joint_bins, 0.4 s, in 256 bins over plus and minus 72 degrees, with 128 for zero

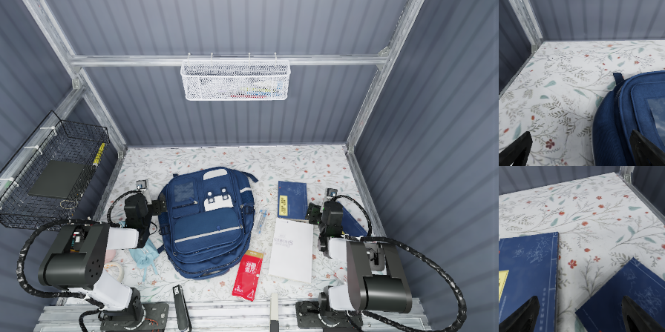R joints -4 82 18 33 5 8, 351 -340 70, 84 -13 -53, -21 -97 -9, 77. L joints -1 94 26 44 -12 1, 402 339 87, 89 20 -41, 17 -98 -11, 93. Camera -114 -67 903, 63 0 -78, -1 -100 -1

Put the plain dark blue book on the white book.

129 123 149 58 137 166 209 128 128 128 128 128 128 255
